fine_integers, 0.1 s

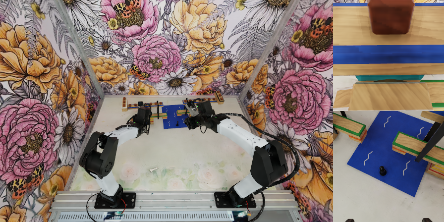R 393 -96 161, 57 36 -74, 52 -85 -2, 64. L 457 207 115, 80 16 -57, 15 -99 -6, 31. Camera -124 54 866, 64 -1 -77, -1 -100 1
39334,-9586,16109,-26468,-7389,-10185,6369,45665,20689,11550,-26768,-1644,-13862,3093

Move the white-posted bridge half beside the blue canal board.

40306,-8971,18715,-25847,-6896,-11644,6378,48670,17179,13412,-26470,-1449,-16372,0
